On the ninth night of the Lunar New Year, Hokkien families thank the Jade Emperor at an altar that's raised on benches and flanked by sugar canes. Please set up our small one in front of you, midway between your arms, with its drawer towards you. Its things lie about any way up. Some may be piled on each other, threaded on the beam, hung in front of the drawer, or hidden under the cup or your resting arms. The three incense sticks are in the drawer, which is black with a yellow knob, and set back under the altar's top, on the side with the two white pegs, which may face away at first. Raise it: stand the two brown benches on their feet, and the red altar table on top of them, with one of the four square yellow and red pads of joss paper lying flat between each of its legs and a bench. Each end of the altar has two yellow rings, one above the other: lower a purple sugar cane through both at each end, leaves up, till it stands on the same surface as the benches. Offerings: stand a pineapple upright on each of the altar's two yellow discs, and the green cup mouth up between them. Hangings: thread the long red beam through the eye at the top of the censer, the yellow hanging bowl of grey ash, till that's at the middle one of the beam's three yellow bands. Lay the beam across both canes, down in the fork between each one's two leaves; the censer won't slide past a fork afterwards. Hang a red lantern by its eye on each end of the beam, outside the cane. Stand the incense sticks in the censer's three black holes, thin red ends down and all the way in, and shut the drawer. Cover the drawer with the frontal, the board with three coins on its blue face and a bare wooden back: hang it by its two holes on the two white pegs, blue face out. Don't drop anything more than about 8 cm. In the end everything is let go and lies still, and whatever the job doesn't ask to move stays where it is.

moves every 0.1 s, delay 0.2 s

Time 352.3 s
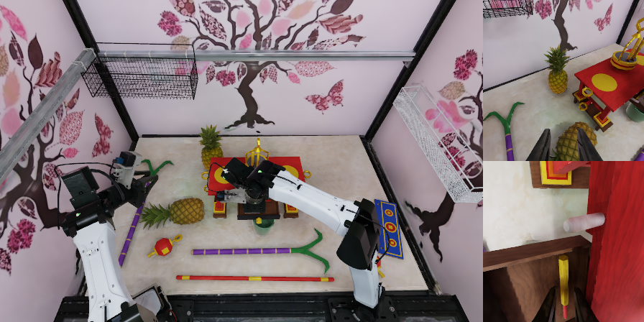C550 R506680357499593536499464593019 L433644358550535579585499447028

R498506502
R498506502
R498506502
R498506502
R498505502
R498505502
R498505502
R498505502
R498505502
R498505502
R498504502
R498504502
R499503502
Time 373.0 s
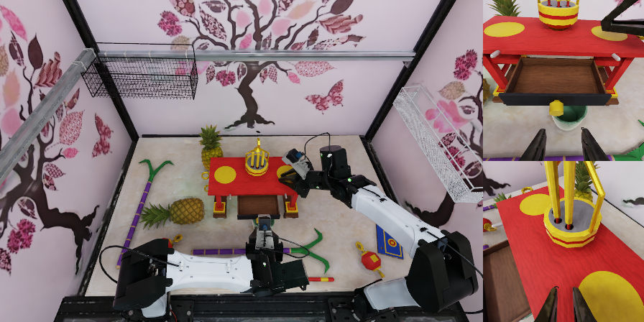C550 R529666371424550541549502587017 L513679332503539592600495499036

R500494499 L492501502505498506500
R500494499 L491500502505498506500
R500494499 L491501503505498506500
R500494499 L491501503505498506500
R500495499 L491501503505498506500
R501496499 L491501502505498506500
R501498499 L491501502505498507500
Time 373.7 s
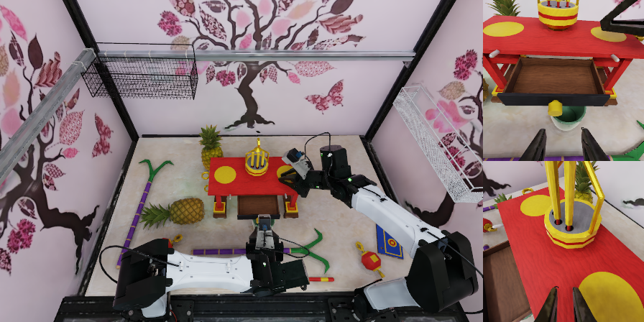C550 R529665371424550541549501587017 L514678332503539592600494499036

L492501502504498506500
L492502502503498506500
L493502502503498506500
L490503502504498508500
L488503503505497510500
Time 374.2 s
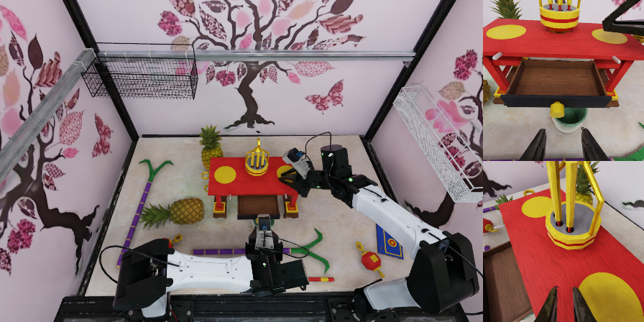C550 R529664371424550541548501588017 L513678332502538593600496499036

L488503503505497510500
L489504502505498509500
L492502502504498507500
L495501501502499504500
L499500500501500501500
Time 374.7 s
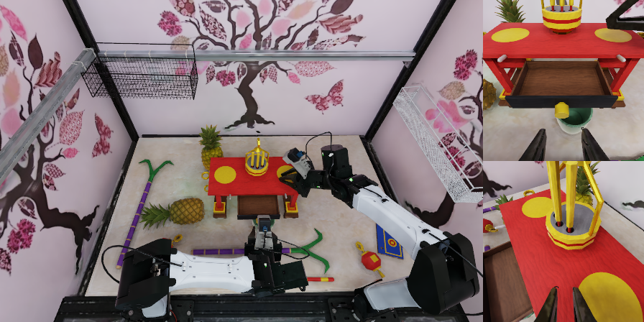C550 R529664371424549541548501588017 L511679332500536593600500500036

hold
hold
L498500500
L497500500
L497501500
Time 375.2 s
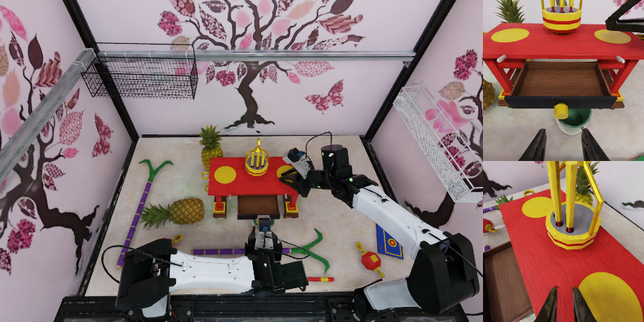C550 R529664371424549541548501588017 L512678332500536593600499500036

L497500500
L497501500
L497501500
L497501500
L497501500
L497500500
L497501501
L497501501
L497501500
R500503500 L497501503
R500505500 L497502505
R500510500 L497504510
R501516500 L496505515500500501500
R501520501 L496506519
R500519502 L499504519
R499516503 L501501517
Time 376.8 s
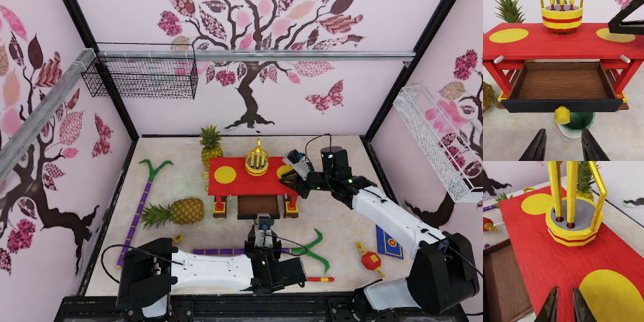C550 R530667370424550541548502587017 L511680335499535594600501501036

R498515504 L502500517
R499512504 L502499516
R499510504 L502498516
R499509503 L502497516
R499510503 L501496518
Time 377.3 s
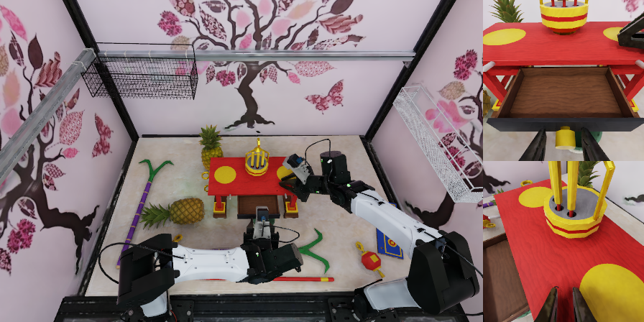C550 R530670370424549542548501587017 L511682342499535594600502501036

R499511502 L501496518
R499511502 L501496518
R499511502 L501496518
R499511502 L501496518501500498500
R499511502 L501497518
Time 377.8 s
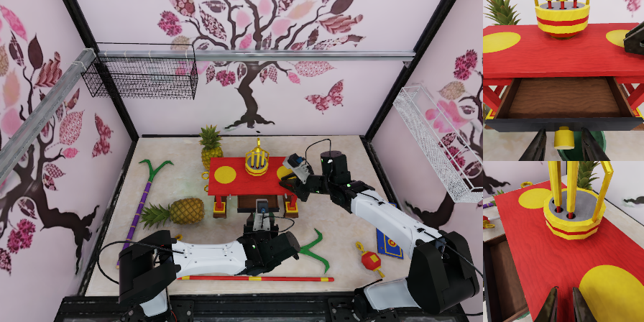C550 R530669370423549542548501587017 L511682348499536593600502500036

R499511502 L501498518
R499511502 L501499519
R499511502 L501500520
R499509502 L501501520
R499505501 L501501520
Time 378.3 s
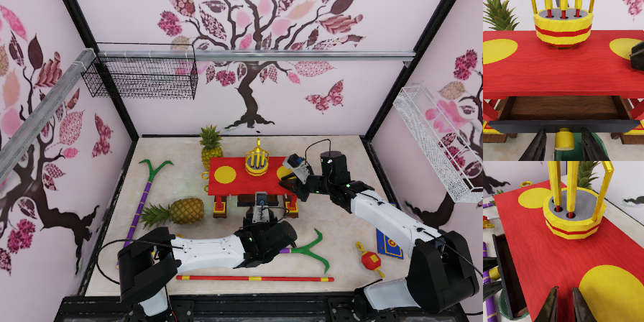C550 R530670370423549542548501588017 L511681353499536593600500501036

R500504500 L502501515
R500504500 L502501514
R500504500 L502500514
R500504500 L502500514
R500504500 L503500514
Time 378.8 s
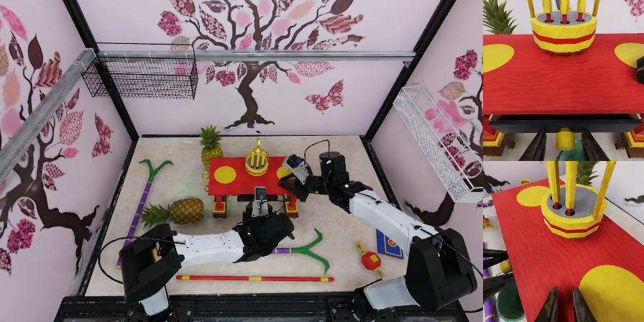C550 R530671371423549542548501588017 L510681358499536593600501501036

R500504500 L503499514
R500504499 L504499514
R501504499 L504498515
R501504499 L504497512
R501504499 L504498510
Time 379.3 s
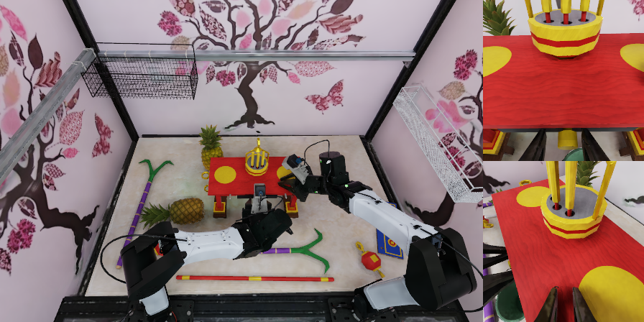C550 R529671371423548542548501588017 L510682361499536593600502501036

R501504499 L504498507
R501504499 L505497507501500497500
R501504499 L504497507501500497500
R501503499 L504497507501500497500
R501503499 L504497507501500497500
R501503499 L504497507501500497500
R501503499 L505497507501500497500
R501503499 L504497506
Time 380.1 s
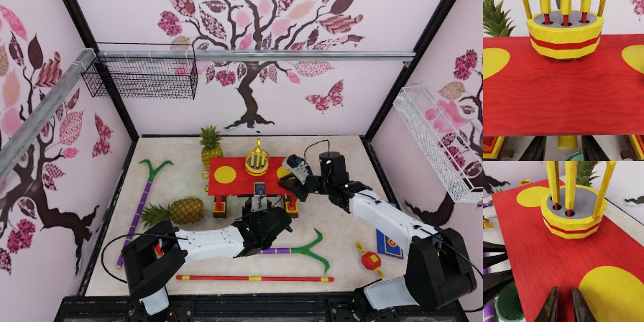C550 R529671371423548542548501588017 L510682362499536593600502501036

R501503499 L504497504
R501503499 L504497502
R501503499 L504497502
R501503499 L503497502
R501503499 L504497502
R501503499 L503497502
R501503499 L503497502
R501503499 L503497502
R501503499 L503497502
R501503499 L503497502
R501503499 L503498502
R501498499 L503496497
R501493499 L503495493
R500483499 L503491484
R500474499 L502489476
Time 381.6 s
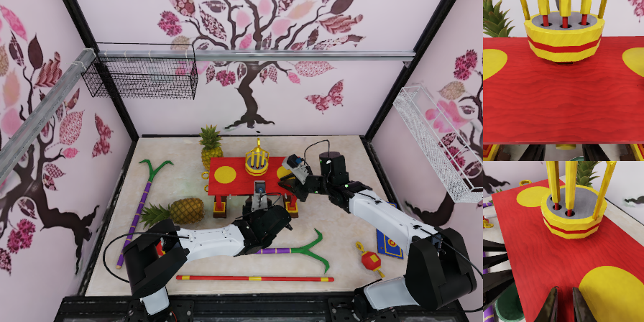C550 R529671371423549542548501588017 L510682363499536593600501501036

R499464500 L502491467500499498506
R498455501503501501500 L499493464499498497506
R495446502504505500500 L498500461497496495521
R493441502504510499500 L497507459496495494518
R491437500503515498500 L497514458495495496527
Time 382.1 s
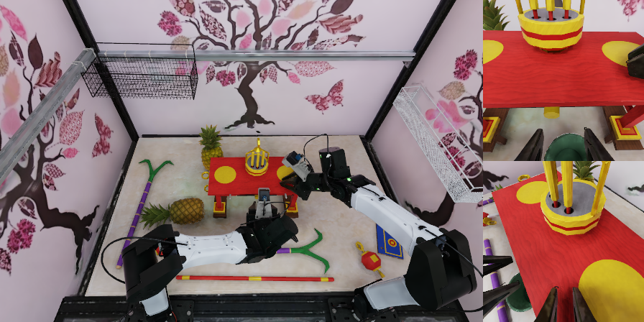C550 R531668370427556540551505586017 L515681353503538593600496498050

R491436498502520498500 L496519458494495499518
R496447500502518500500 L493517470496495502509
R498450500502520501507 L492522471495496506515
R499451500502523500507 L491525469495497508515
R496452501504519502500 L492520474497498508508
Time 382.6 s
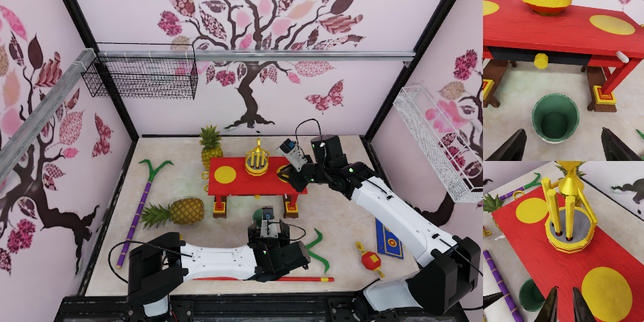C550 R528656369441565548565503576020 L518687339505545589599490500083

R491451503505521503500 L492525473495500509500
R492457505504525503500 L491530474494501511500
R492462506504521504500 L492526480494501510500
R488460505506523505507 L490525496496500508500
R487460506507527506507 L487522512498499505500
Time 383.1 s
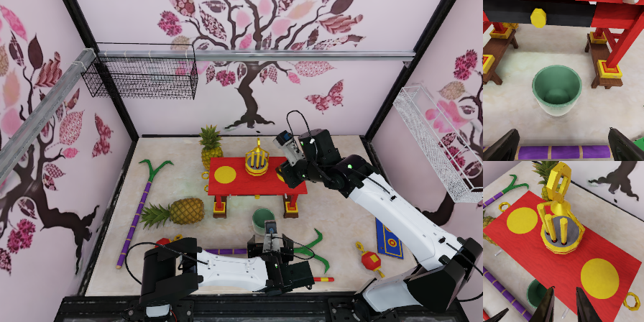C550 R524646367457569558580499561023 L519696330502551586600496500091

R481458508510530507506 L488512515501499504500
R479459506512531508500 L488505511502500505500
R484462509514532509500 L493501501502502505500
R486462511516532510500 L492502498501502505500
R489465515517529511500 L490503496501501506500
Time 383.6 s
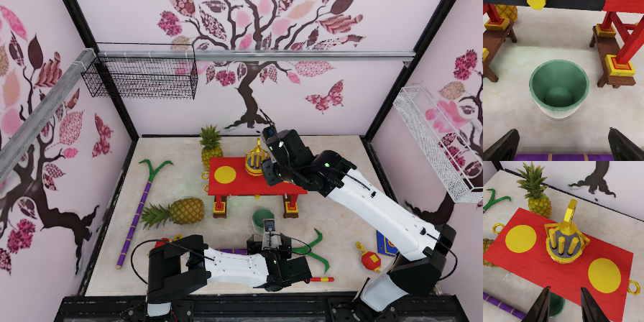C550 R515640367478567571593493536032 L519699335502551586600494501091

R491467517518527512500 L489503495501501506500
R496473520515520512500 L488503495500501506500
R498475520513513512500 L488503495500501506500
R498476519511508513500 L488503495500501507500
R495475518510505513500 L488503495500501507500
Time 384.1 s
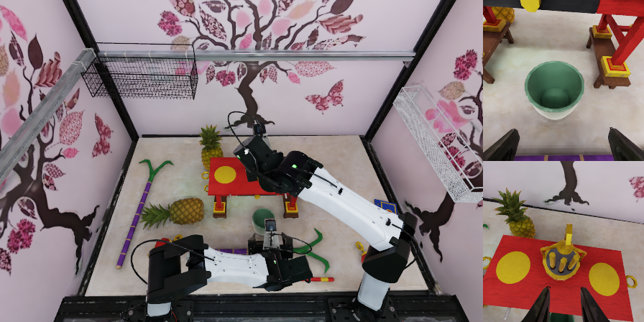C550 R512639371497558581599489511032 L520699335503551586600494501091

R495478518509504513500 L488503495500501506500
R494481518509503512500 L488503495500501506500
R492481516509502512500 L488504495500501506500
R493478512508501511500 L488503495500500506500
R494474509508501512500 L487504495500500506500
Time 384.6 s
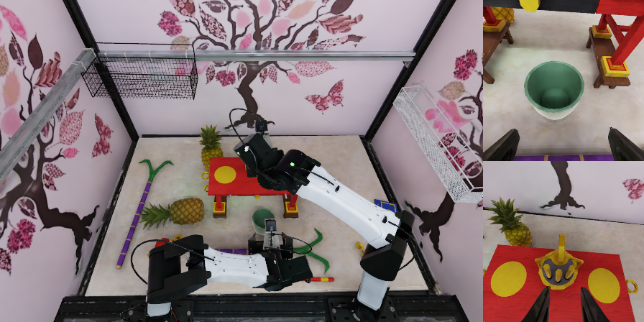C550 R512640375498556583599491508032 L520699335503551586600494500091

R494474507507501511500 L487504495500500506500
R494474507507501511500 L488503495500501507500
R494474506507501511500 L487503495500501507500
R494474506507500511500 L487503495500500506500
R494475506507501511500 L487504495500500506500
R494475506507501511500 L487503495500500506500
R494475506507500511500 L487504495500501507500
R494475506507500511500 L487503495500501506500
R494475506507501511500 L487504495500500506500
R493475506507500511500 L488503495500500506500
R493475506507500511500 L488503495500500506500
R493475506507500511500 L488503495500500506500
R493475506507500511500 L488503495500500506500
R500500500500500500500 L500500500500500500500
R500500500
hold
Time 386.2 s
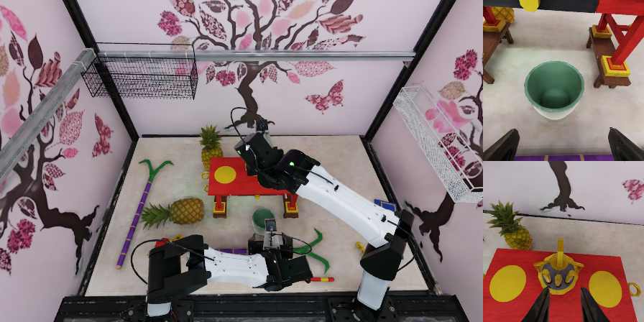C550 R512639376498555584599493507032 L520699335503551586600494500091

L497501499
R498498501 L495502498500500503500
R498497502 L495503498500500504500
R498497501 L495503498500500504500
R498497501 L495503498500500504500
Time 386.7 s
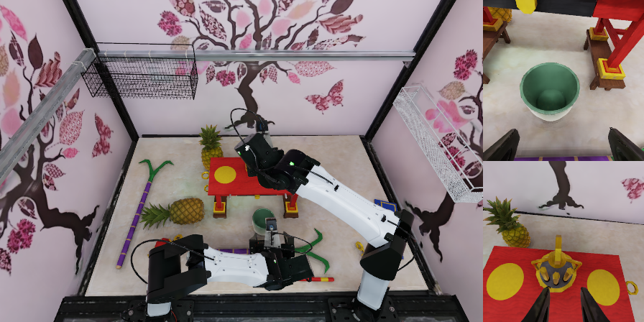C550 R513640375499556583599491507032 L521698335504551586600491501091

R498496501 L495502498500500504500
R497497501 L495502498500500503500
R498496501 L495502498500500503500
R498496502 L495502498500500503500
R498496502 L495502498500500503500
R497496501 L495502498500500503500
R497496501 L495502498500500503500
R498496502 L495502498500500503500
R498495501502500503500 L496501498
R498495502502500503500 L497501499
R498495501502500503500 L497501499
R498495502502500503500 L498500499
R497495502502500503500 L498500499
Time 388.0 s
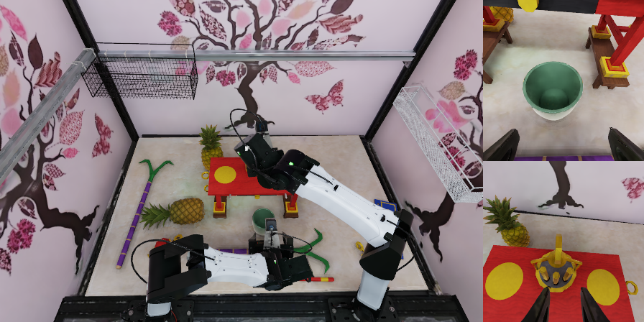C550 R513640375499556583599490507032 L520699335503551586600493501091

R497495501502500503500 L498500499
R497495502502500503500 L498500499
R497495502502500503500 L498500499
R497495502502500503500
R498495501502500503500
R498495502502500503500
R498495501502500503500
R498495501
R498493502502500503500 L497501500
R497490503503500504500 L496501500501500501500
R496486504504500506500 L494502500501500502500
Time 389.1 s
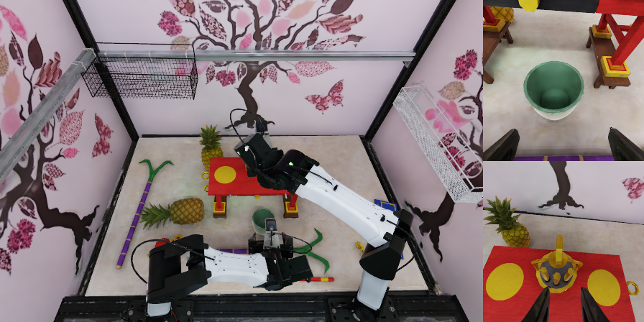C550 R513640376499556583599490507032 L520699335503551586600494501091

R495482506505500508500 L494501500501500503500
R495481506505500508500 L495500500
R495480505506500509500 L495499500
R494478505506500509500 L494499500501500503500
R494478505506500509500 L494499500501500503500
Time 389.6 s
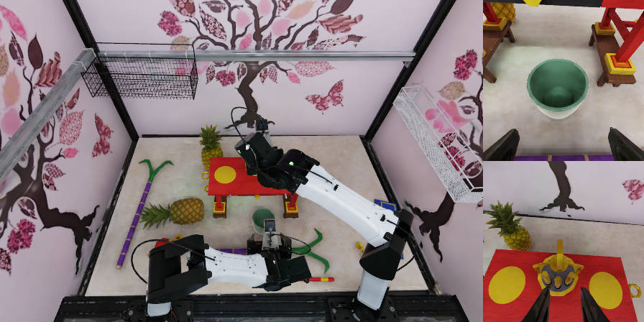C550 R512639377498554584600493507032 L519700335502552586600496501091

R496479504505500509500 L495498500502500503500
R496479504505500508500 L495498500
R496479503505500508500 L495498500
R497480502505500508500 L495498500
R497482502504500507500 L497498500
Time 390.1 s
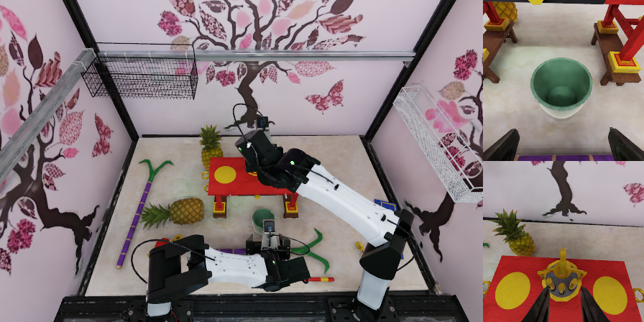C550 R511637378496552585600497507032 L517701335500552586600498501091

R498484501504500506500 L498497500
R498484501504500506500 L498496500
R498485501503500506500 L498496500
R499485501503500505500 L498496500
R499485501503500505500 L498496500
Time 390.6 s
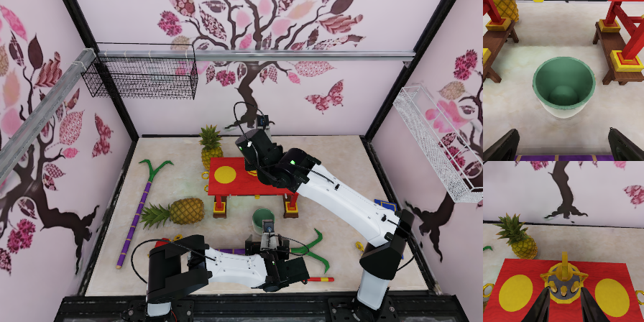C550 R511636378495551586600498507032 L517701335500552586600499501091

R499485501503500505500 L498496500
R499486500503500505500 L499496500
R499486500503500505500 L500496500
R499486500503500505500 L501496500
R499486500503500505500 L501496500
R499486500503500505500 L501496500
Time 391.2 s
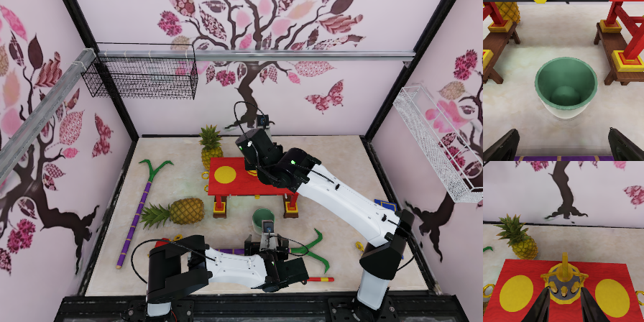C550 R511636378495551586600498507032 L516701335499551586600500501091

R499487500503500505500 L501496500
R500488500502500504500 L501496499
R500490500502500503500 L501497500
R501491499501500503500
R501494499
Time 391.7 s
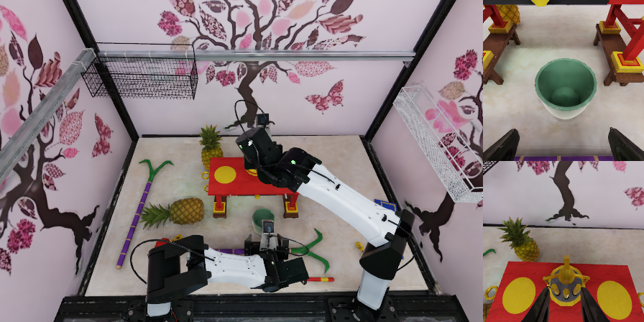C550 R510634379494549587600501507032 L516700335500550586600499501091

R501494499
R502495499
R502495499
R502496499
R502496499
R502496499
R502496499
R502496499
R502496499
R502496499
R501496499
R501498499
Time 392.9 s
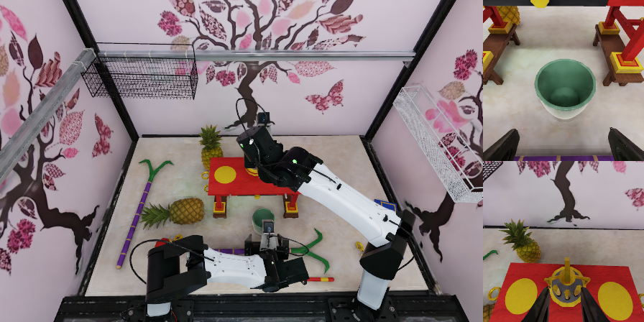C550 R510633379493549587600502507032 L516700335500550586600499501091

hold
hold
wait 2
R500502502 L500502503
R500503504 L500504507
R499505508 L500508513
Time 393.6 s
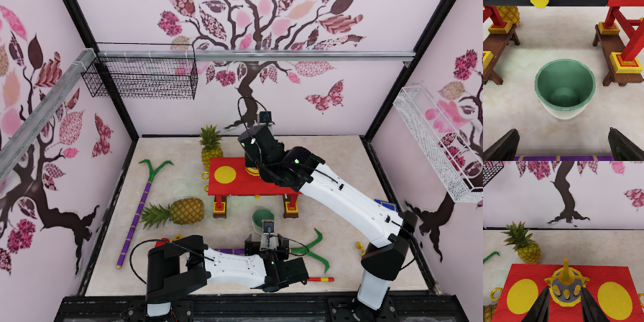C550 R510632379493548587600503507032 L517700335500550586600499500091

R498507510 L499512520
R497509513 L499515524
R495512515 L501518524
R494516516 L504521521498502501500
R492519516500499497500 L505524518497503502500
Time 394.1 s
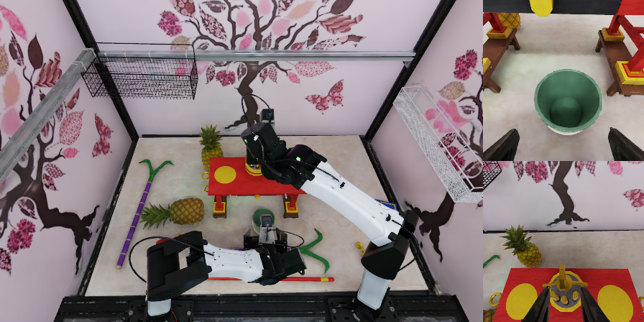C550 R512631381493547588600506505032 L515701342499548588600498502091

R491521514499498496500 L505523514497503502500
R490523513498498495500 L505522512496503501500
R491524511497498495500 L505520510496502501500
R491523511497499495500 L504520509496502501500
R492521509498499495500 L504520508496502501500
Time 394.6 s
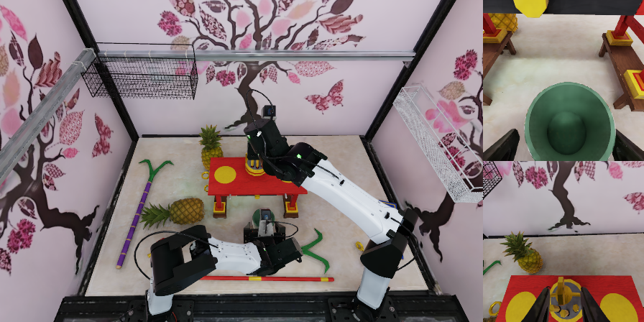C550 R512631385492546588600507505032 L516704348499548588600499502091

R492520509498499495500 L504519507497502500500
R493518509498499495500 L504519507497502500500
R493519510498499495500 L503519507496502501500
R493519510498499496500 L503519505496502501500
R493516508499498496500 L503517503496502501500
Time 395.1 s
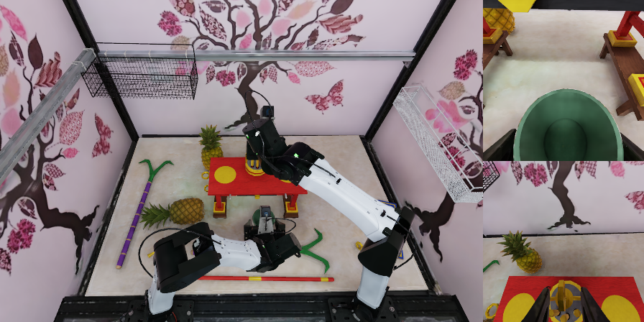C550 R512633386493547588600506505032 L516706351499547588600499502091

R493515506499498496500 L503516500496502501500
R493516506498498496500 L503515500496502501500
R494517505498499496500 L503515500496502501500
R494517505498499495500 L503515500496502501500
R494517505498499495500 L502515500496502500500
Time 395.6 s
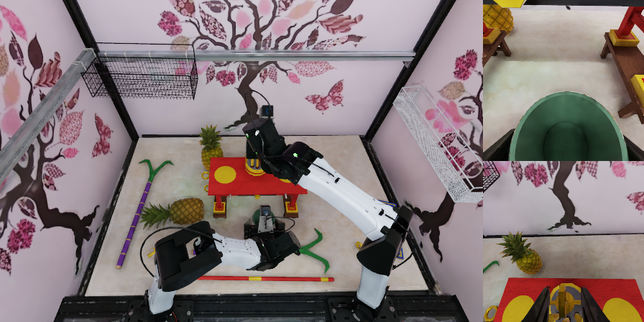C550 R511633387492546588600507506032 L516706352499548588600499501091

R495517505498499495500 L502515500497501500500
R495517505498499495500 L502515500497501500500
R494517505498499496500 L502515500497501501500
R494517505498499496500 L501515500496501501500
R494517505498499496500 L501515500496501501500
